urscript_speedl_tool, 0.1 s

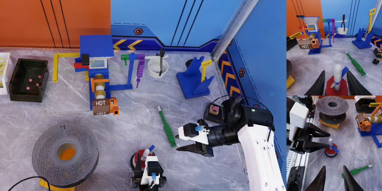R 203 629 212, -76 65 0, -4 -5 100, 35. L 105 691 182, -4 15 99, 100 0 4, 45. Camera 847, 12 85 51, 99 -14 0

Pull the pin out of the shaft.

speedl(in_tool([0.000, 0.000, 0.000, 0.00, 0.00, 0.00]), a=5) # right
rq_move(157) # right
speedl(in_tool([-0.018, 0.003, 0.031, 0.00, 0.00, 0.00]), a=5) # left
rq_move(137) # left
